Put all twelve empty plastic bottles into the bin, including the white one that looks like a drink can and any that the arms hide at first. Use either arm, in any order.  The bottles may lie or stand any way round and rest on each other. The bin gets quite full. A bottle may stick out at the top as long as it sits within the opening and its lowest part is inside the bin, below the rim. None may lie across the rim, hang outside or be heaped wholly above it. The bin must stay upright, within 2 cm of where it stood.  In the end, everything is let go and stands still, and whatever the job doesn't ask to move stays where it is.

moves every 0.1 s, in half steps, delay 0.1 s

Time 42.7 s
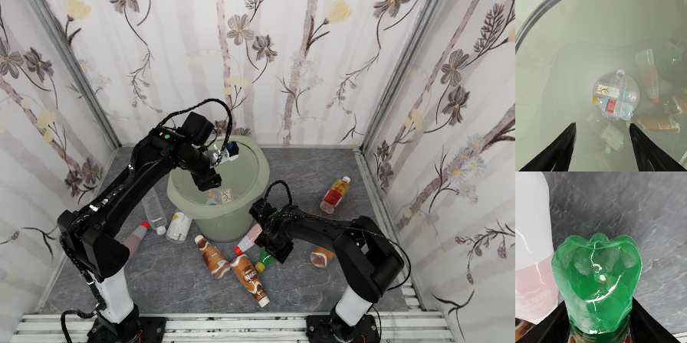C550 R517713339493599509579511440060 L466650375528588538548521415068

R500490484492498501490 L446426439493474474500
R511470475488498498490 L446442431485472472500
R514430470487498497490 L452466436477474475500
R518392473490498497490 L458482447474476478500
R510354488502494507490 L471492466480482483500
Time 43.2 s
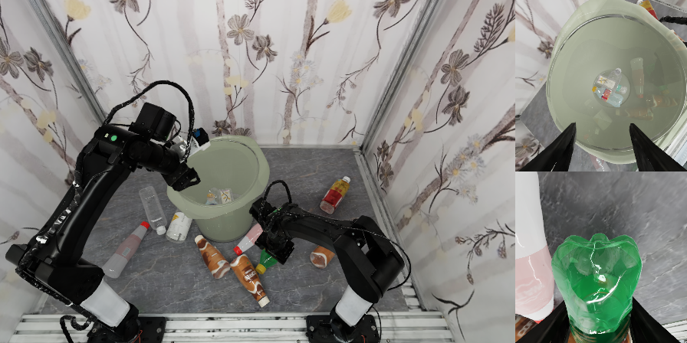C550 R518708336495600503580506440060 L454637364533585540563511423068

R507338498511490515490 L481492479488486487500
R507356504513492516490 L493492489493492489500
R508382506514494514490 L501494498496496492500
R508428499506496508490 L505498504498498493500
R507458495505496504490 L506500508
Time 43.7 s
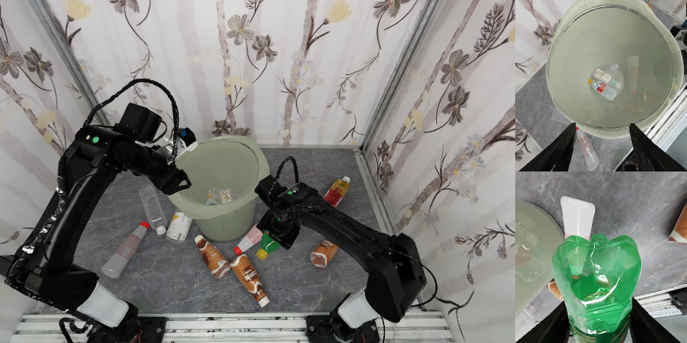C550 R517684339485598511581518444060 L451636360534586537568505427068

R505472494 L508500509
R503474497 L508500509
R501474498505500504490 L506500508
R500474500506500505490 L505500509
R499476502506500505490 L505500509
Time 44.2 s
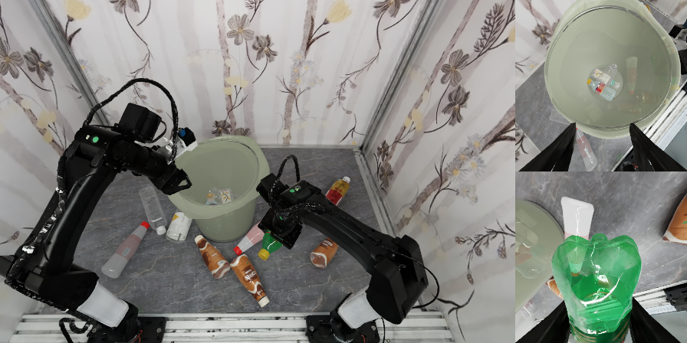C550 R518683338486598510581518444060 L451636360536586537569503427068

R499482502505500504490 L505502509
R499490502 L504502508
L502502507
L502504504
L500504503
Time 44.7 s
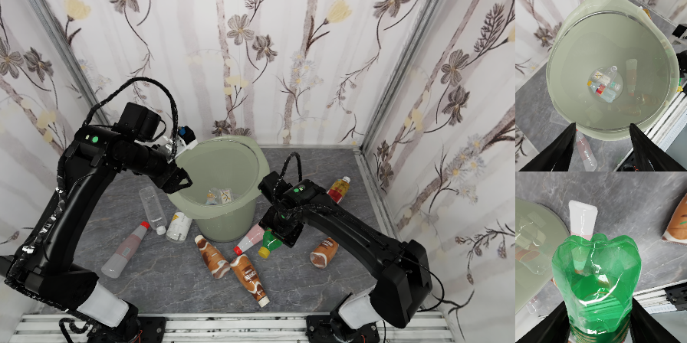C550 R518681338484598512581520445060 L452635361536585538569503427068

L500504503
hold
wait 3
R504478498504492501490 L483500496496494502500
R507452495509484502490 L467498493493486502500
R506408500522476505490 L428494492489470501522
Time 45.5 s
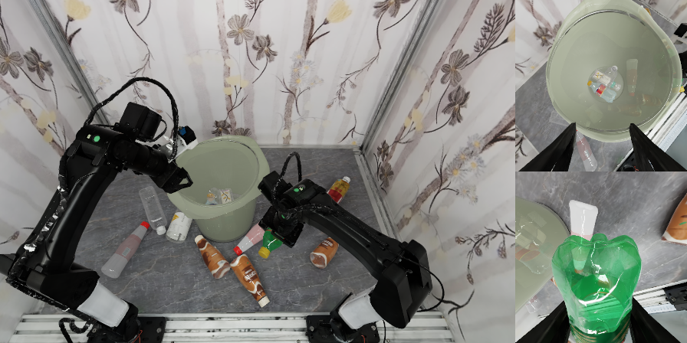C550 R518677339482597514583522449060 L449636362535586538571502430073

R504372501530470507490 L400490489486456498522
R494346510542464509490 L374498491483442499512
R487336518550462508490 L369508492481434497500
R473346527554458504490 L377532501478430498500
R460354532557458501490 L384556510480426499500
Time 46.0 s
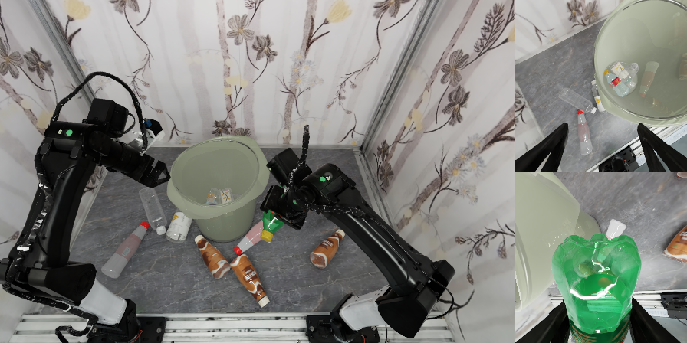C550 R513644343466586537587544478060 L425638365521589540593494463089

R437366562564460502490 L405586520476424501500
R416380591568464503490 L422598534480422502500
R399406617570468501490 L438600542486420504500
R388414630572472501490 L445610550486418507500
R386440629569474495490 L451620553486418507500
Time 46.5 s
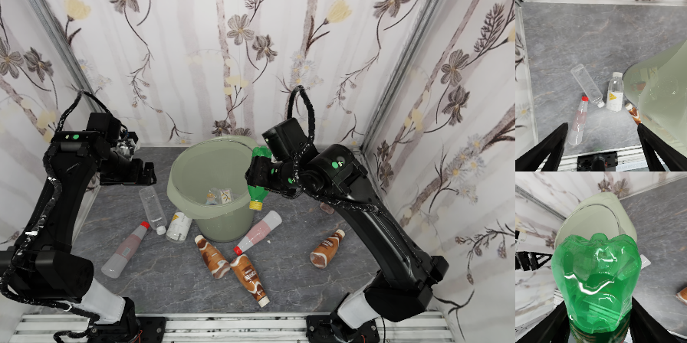C550 R498625359454569556587546515060 L413659371505595531599491510089

R387456625567478491490 L455624551487420510500
R396500606556480479490 L462616542488430511500
R401534590547480469490 L469604534488440511500
R419560565531482463490 L479580522491456511500
R433578548519484459490 L484562510491470511500
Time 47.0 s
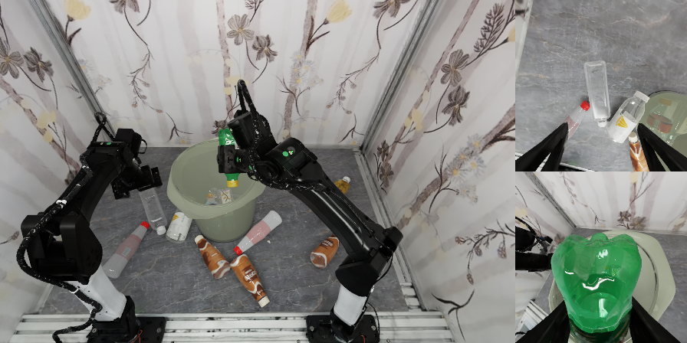C550 R482633374456565562589526537060 L409680378494597522590496544089

R455586532505486457490 L488536498492482509500
R469588521498488456490 L491520492494488510500
R485592518491490458490 L492510488495494509500
R493600520484492460490 L492510485492496509500
R497598531483494467490 L491510482492498509500
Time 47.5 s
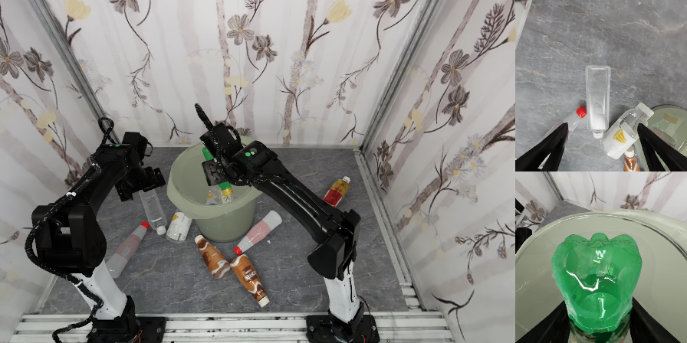C550 R475652378469578554589504545060 L408683380492597522586496550089

R501594543485498474490 L493510481491498508500
R505580541489500483490 L494510482491498508500
R506562536494502492490 L494506485493498505500
R502542523497502497490 L497506487495500503500
R497532510 L498506490
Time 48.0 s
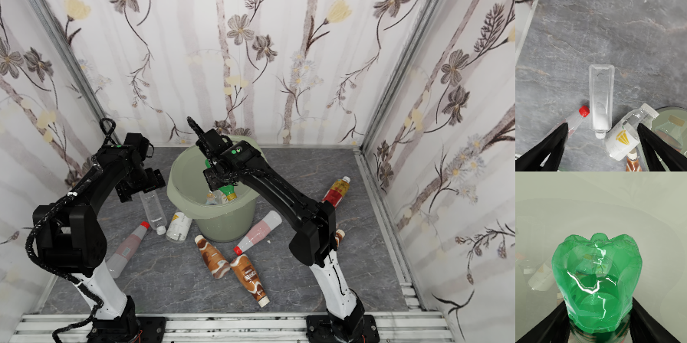C550 R477666383480586547589496546060 L407684379488597519586501551089

R494526508 L500502494
R491514508
R489496509505500504490
R489492509506500505490
R489492509506500505490
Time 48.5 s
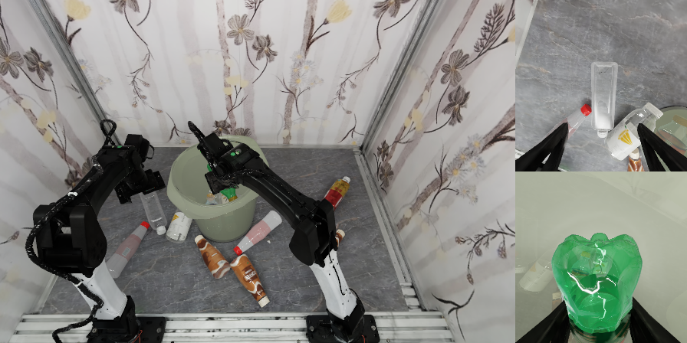C550 R477670383481587545589495546060 L407685378488598518586502551089

R491494511506500505490
R492494509505500504490
R495498506
hold
hold
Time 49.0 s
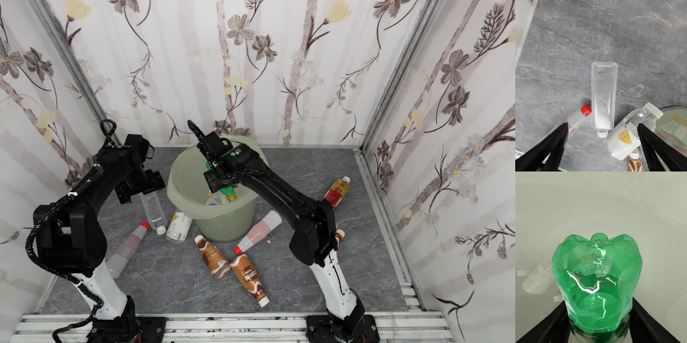C550 R476669384479586547589496546060 L407685378488598518586502551089

hold
hold
hold
R503502500498502499517 L498510509490502494500
R503502500498502499517 L494520516479506488500
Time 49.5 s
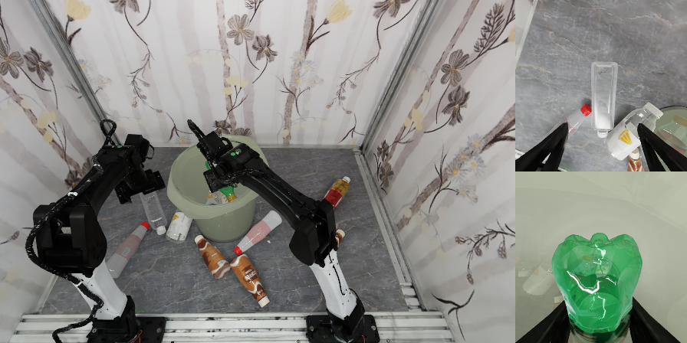C550 R476669384479585547589496546060 L407685378488598517586502551089

R503502500498502499516 L486536538473508482500
L476546553470508480500
R503494497 L471558556474504481500
R503488497 L472568558477502484500
R493476502509500502500 L484578541489502488500
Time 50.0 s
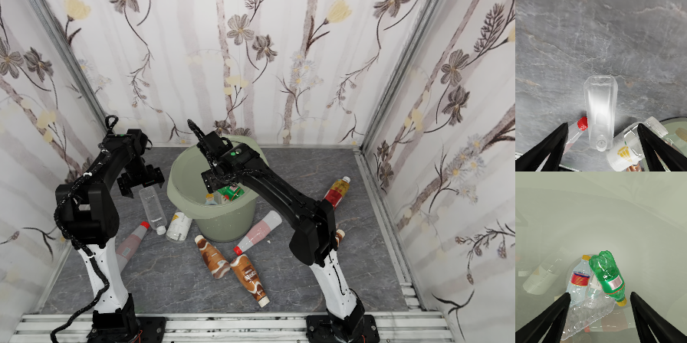C550 R476667384479585548589496546076 L402696390496600502587503549089

R485472508516500503500 L494582532499502492500
R472468515526498506500 L501574511501502493500
R457456516538496511500 L504570508501502496500
R461452512539492512500 L502558504
R471432512540490515500 L501550498498500496500
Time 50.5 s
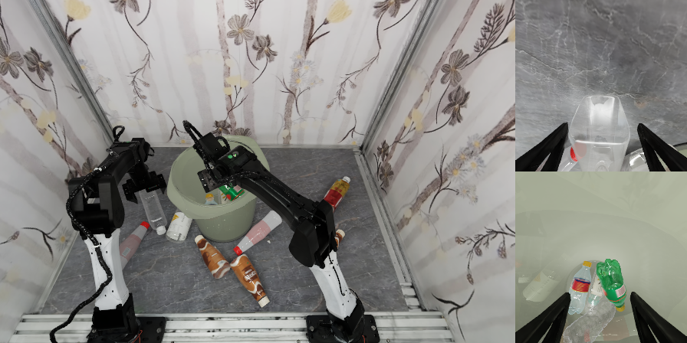C550 R472668385478580555588492547076 L401710391498600498588503548089

R491400511539492519500 L502530501
R508380506536496520500 L500518506
R524376487525496521500 L502514504498500496460
R537382471515496520500 L502512501498500496460
R550398459503498518500 L502512501498500496460
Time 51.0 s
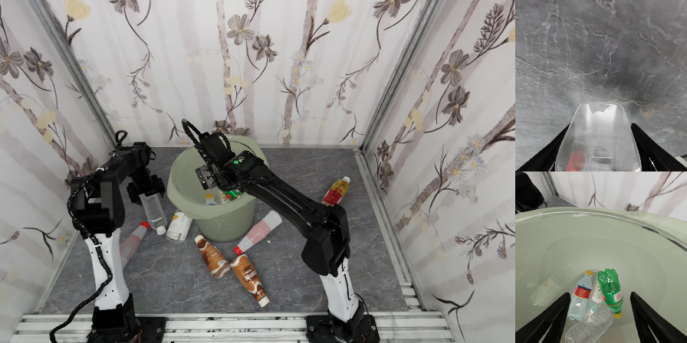C550 R473651384468568565586493550076 L401712391498600498588502548054

R558414450496498517500 L502510501498500496460
R562434448491498514500 L502510501498500496460
R562450448489500509500 L502510501498500496460
R548460459492500509500 L503484490493500496460
R535468467494500508500 L504460480488500498490
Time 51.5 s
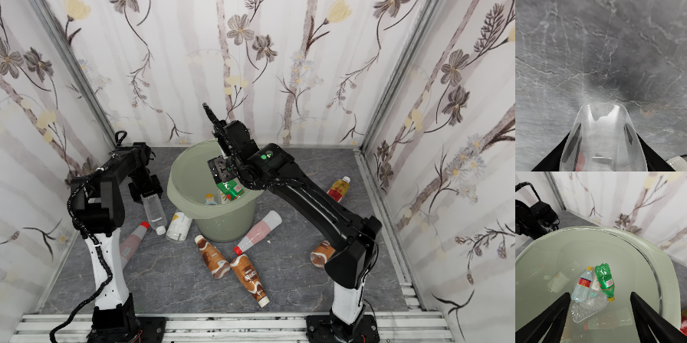C550 R483639377463567564587499550076 L401712391500600497588502548053

R522482480495500506500 L507416480491500495490
R513490485496500505500 L508372481498500493490
R506492490 L515338479513498482490
R505490491 L524322465522498471490
R505488491 L518332457524496471490
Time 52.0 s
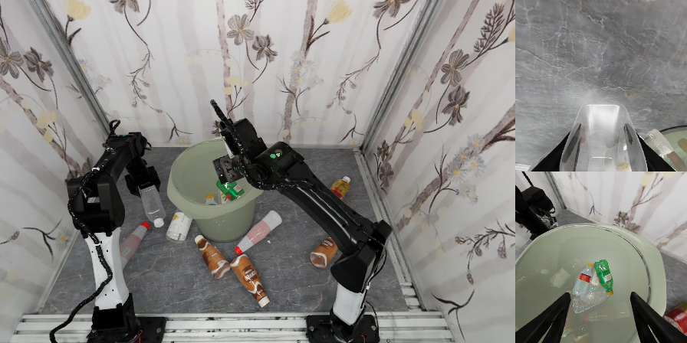C550 R485638376463568563587501550076 L403698391508600498587494548053

R505488491 L511342462528496476490
R504488493 L508388475522498487490
R502490494 L510430482514500493490
R501494498 L510456488508502496490
L508460491507502498490
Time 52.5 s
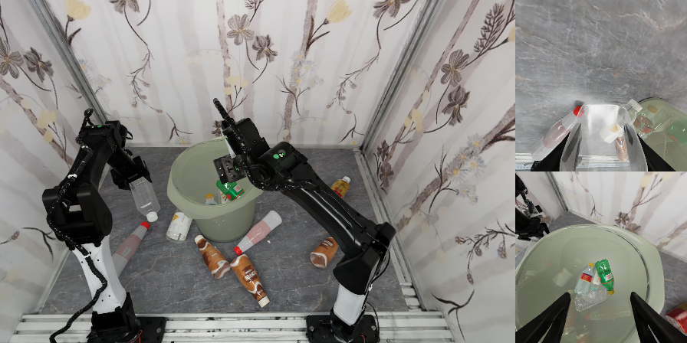C550 R486636374462568563587503550076 L403683387518598507585481550053

L508462491507500501490
L506462492507500501490
L504462495509500502490
L501466496507500501490
L501478498
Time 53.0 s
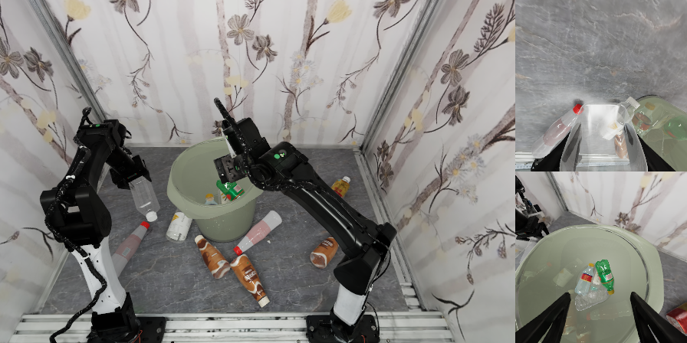C550 R486636374462568563587503550076 L404678386518598510585480549053

L502492501
L502504501
L499506502
L499506502
L500506503
L502506501
L500506503
L499506502
L499506502
L499506502
L502506501
L500506503
L500506503
L499504502
L499504502
L499504502
hold
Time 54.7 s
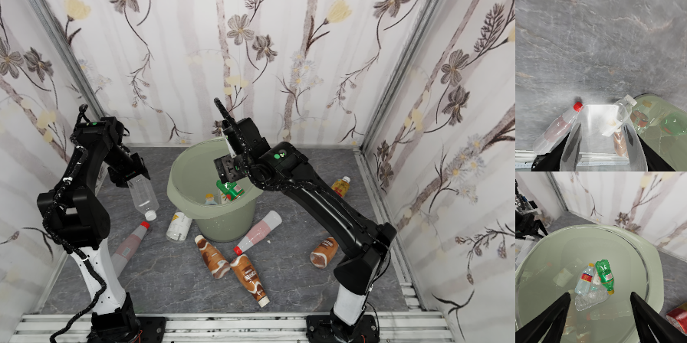C550 R486636374462568563587503550076 L404677386518598510585480549053

hold
hold
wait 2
R516502500494504500500 L518476491506504487490
R533504499489506501500 L535454483512508473490
R561500499481512505514 L555414468520514457490
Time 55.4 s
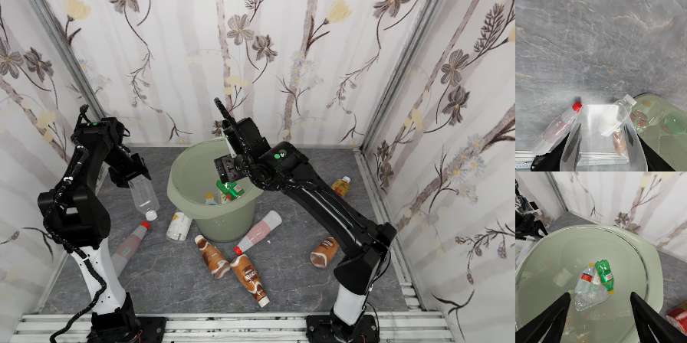C550 R487637375462568563587503549076 L406677386522597510584476548053

R582494499476516506514 L564374452528516448490
R603486498473522511508 L570340441536516441490
R616478496473524517500 L576326438541516438490
R632486498470532520500 L580326445546518439490
R641496501468536520500 L584328450547518441490
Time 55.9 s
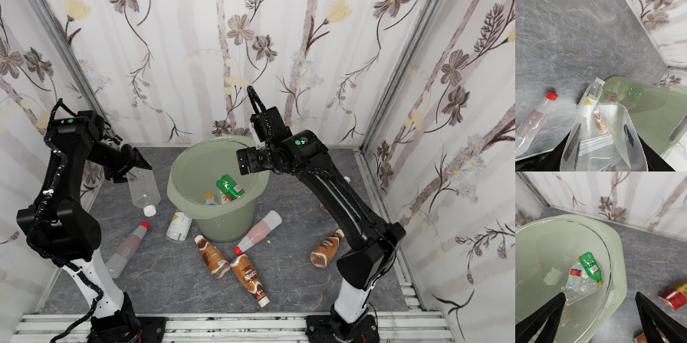C550 R512640382472577557595515527089 L417651379555579528572438532053

R640520505466540516500 L590330474552516450490
R636542509464542514500 L592330493556512455490
R623564509464542509500 L599336515562510463490
R616588511461542506500 L609340532565512469490
R611610514458544504500 L613360543568512481490
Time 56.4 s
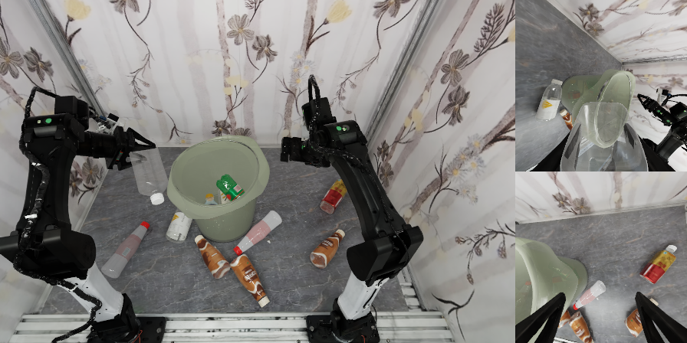C550 R539646387483584551597522496089 L431627379570556544559420507053

R607622519457546501500 L611380551569512493490
R610626519460548498500 L609412560567510507490
R610622519463548495500 L605430567570504519490
R611618520467550493500 L595464564573506538490
R613616521469550490500 L582494564576510553490
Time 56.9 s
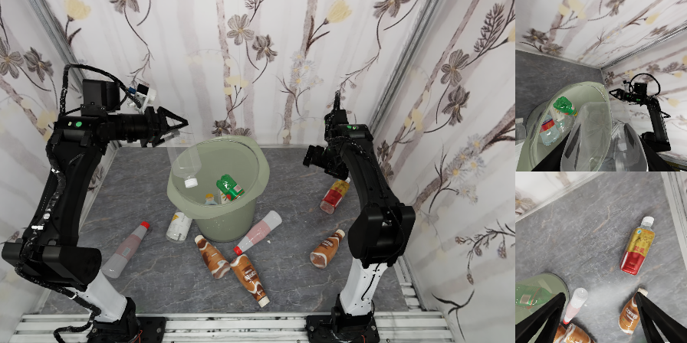C550 R562670392497595532590516461089 L457614386575541551560425472053

R604608517472546490500 L560528553571512562490
R593600510473540488500 L546546539567514567490
R567574507479530490500 L534556521558514564490
R550550506486522491500 L528566510551516564490
R527520502492514494500 L522566505546516560490
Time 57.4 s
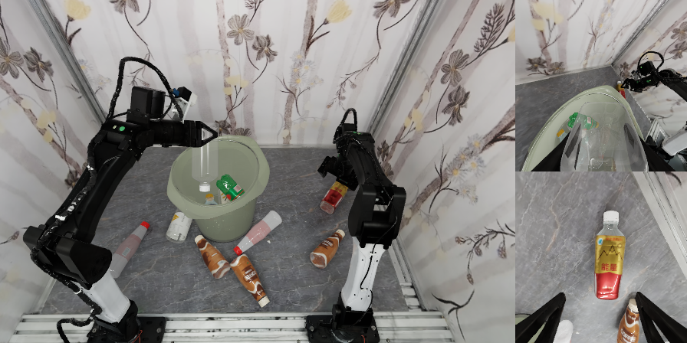C550 R580690396508598517579504438089 L470629390565555552575462446053

R514502499495508496500 L516560503543518554490
R507496495497504497500 L516556503541518550490
R504498493494502498500 L517554501538518548490
R503500490494502498500 L520558504533518541490
R502500488493502496500 L523564506529516537490
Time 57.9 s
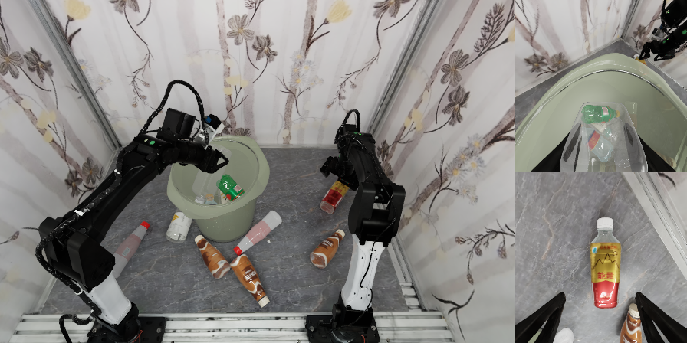C550 R581690397509598518577504436089 L475649387553569549572492432053

R502502488493502499500 L522568511524514531490
R501502490493500499500 L524572515521512525490
R501504490 L521570518516508518490
R500504494 L519562518512506513490
R500502497 L508542515512502507490
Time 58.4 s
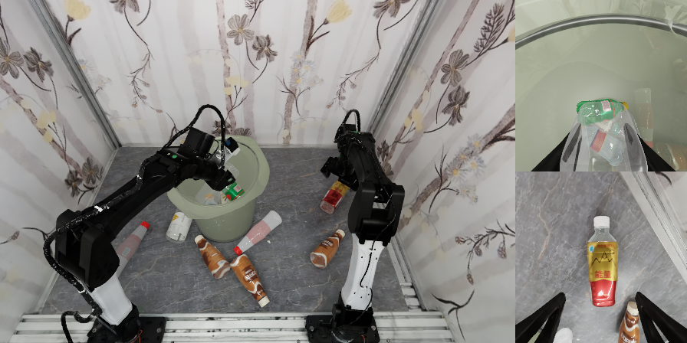C550 R581690396510598515577502436089 L480666385546577545566505425053

L503528513513500503490
L500510513513500500490
L501496514514500499490
L503482515515498497490
L503484515514498499490
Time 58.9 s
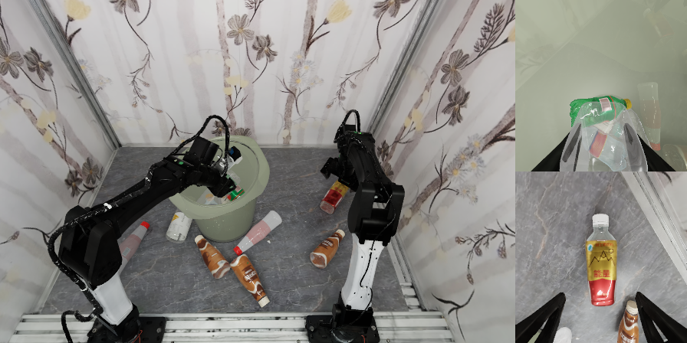C550 R581690395510598514577501436089 L480671385545578544565506424053

L503486513513498497490
L501486511511498499490
L501486508511500499490
L500484506508500499490
L502486504507500498490
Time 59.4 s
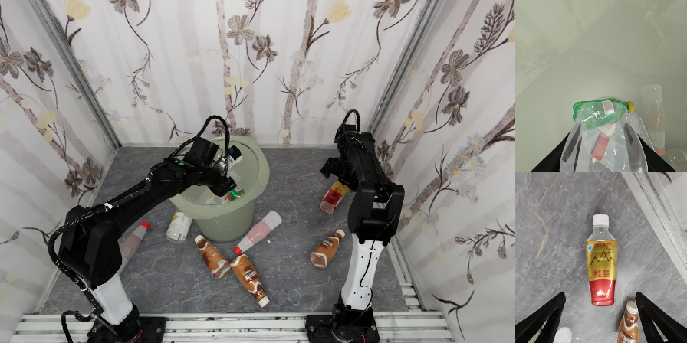C550 R581690395510598514577501436089 L480672386544576547565508425053

L500486500
L498488499
L500490497
L500492497
L500498500
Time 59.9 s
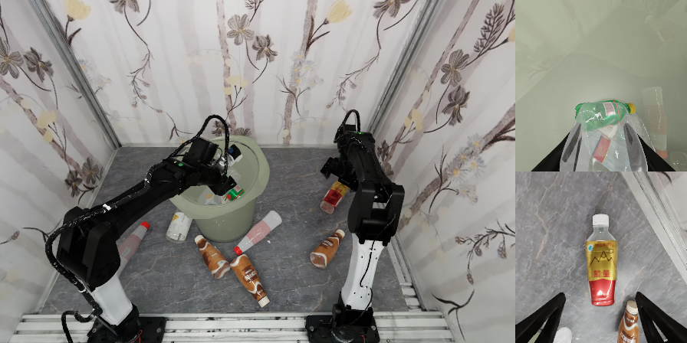C550 R581690395510598514577501436089 L480670386545575549566510425053

hold
hold
R513506516500498500500 L500502500499500502522
R525512532500494500500 L500502500499500502522
R541534550503494500500 L500500500499500502519
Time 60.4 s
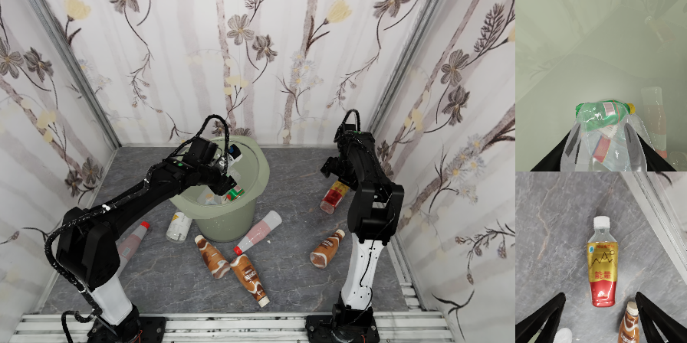C550 R582691399510598516577502437089 L480670386545575549566510425073

R553556555
R542578546502498501500 L497496495
R526590540507498501500 L495490491496500502500
R506584518504498501500 L490478487492500504500
R498578509503498503500 L487462484491500505500
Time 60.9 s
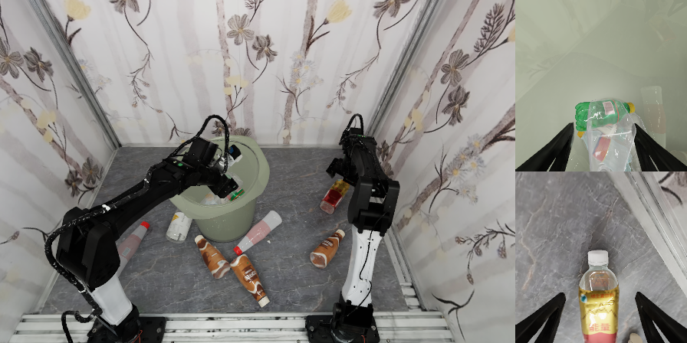C550 R591705406512598515577501436089 L479669386544576548565509425074

R496560505500498503500 L483442480492498504500
R496550499497498503500 L477438475490496502500
R495532496 L467436467492494501500
R494520495 L460432464493494499500
R494514492497498503460 L454430459493492496500
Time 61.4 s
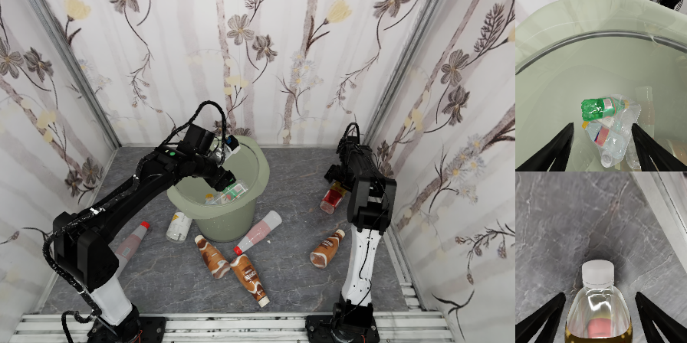C550 R592712407512598516577501437080 L477654382544576548566510425074

R494514492497498503460 L447432461494492495500
R493514489496498505460 L441438458492490494500
R493514489496498505460 L442444457490490494500
R493514489496498505460 L448448459491492495500
R492514491496498505460 L454452464492492494500
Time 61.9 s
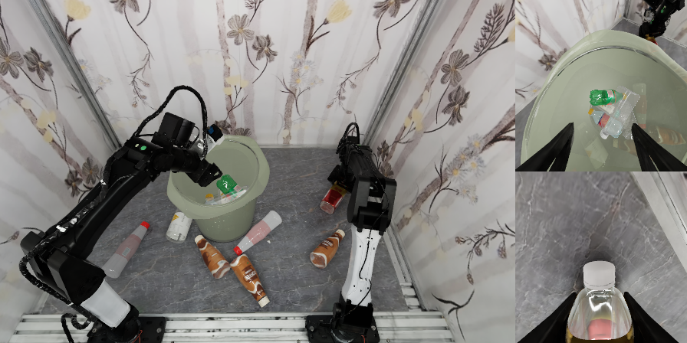C550 R592712407512598516577501437058 L467641377542574552570509429074

R490490478492500504490 L465464470492494494500
R487466466488500505490 L474472478494494495500
R482418469492500506490 L486486486494496495500
R475370477502500507490 L493496489494498495500
R456330484519502511490 L495502493494498495500
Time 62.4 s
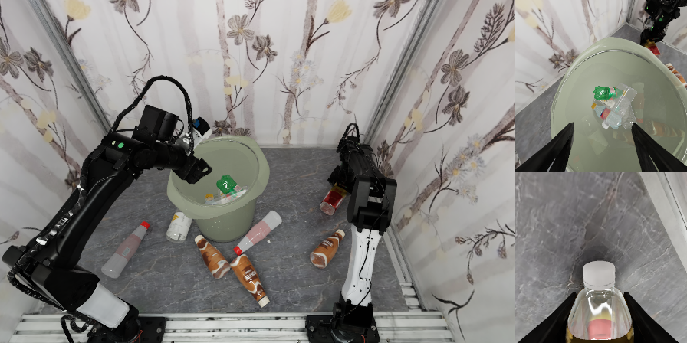C550 R591709404510599511577499437058 L462636374542574553572509431074

R436308477530504517490 L497502495494498495500
R429320469531502516490 L498502496494498495500
R433348467528500513490 L498504496494498495500
R455410473515502510490 L498504496493500496500
R473456480506502508490 L500502497
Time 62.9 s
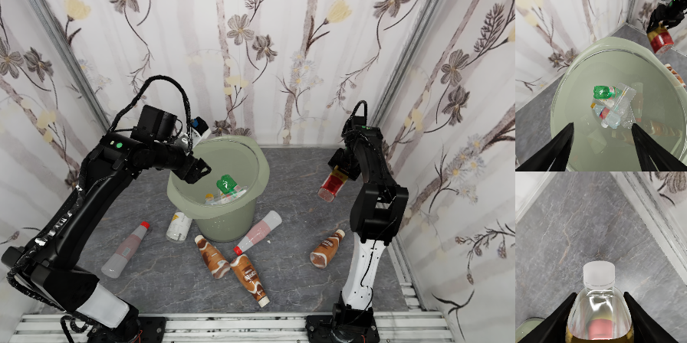C550 R581681402504596528578515439058 L462636373543574552573506432074

R486480486502504507490
R491480489502502504490
R491476492505502504490 L502502504
R492474494505502504490 L502504504
R494474495506502502490 L502506504
